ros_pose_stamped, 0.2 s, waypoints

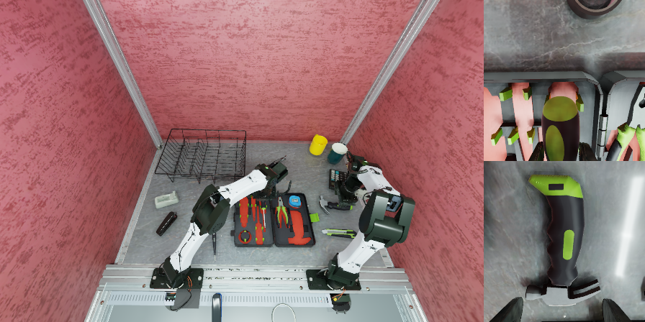R 314 -400 78, 0 0 -100, -100 6 0, 64. L 325 -45 69, 16 -3 -99, 0 -100 3, 26. Camera -113 58 898, 62 0 -78, 1 -100 1
right_pose: {position: {x: 0.3140, y: -0.3999, z: 0.0776}, orientation: {x: -0.687, y: 0.727, z: 0.002, w: 0.001}}
right_gripper: {position: 0.0645}
left_pose: {position: {x: 0.3251, y: -0.0453, z: 0.0686}, orientation: {x: 0.997, y: 0.001, z: 0.081, w: 0.016}}
left_gripper: {position: 0.0264}

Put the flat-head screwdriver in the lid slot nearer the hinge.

right_pose: {position: {x: 0.3137, y: -0.3997, z: 0.0776}, orientation: {x: -0.687, y: 0.727, z: 0.002, w: 0.001}}
right_gripper: {position: 0.0639}
left_pose: {position: {x: 0.3262, y: -0.0462, z: 0.0694}, orientation: {x: 0.996, y: 0.001, z: 0.084, w: 0.018}}
left_gripper: {position: 0.0000}
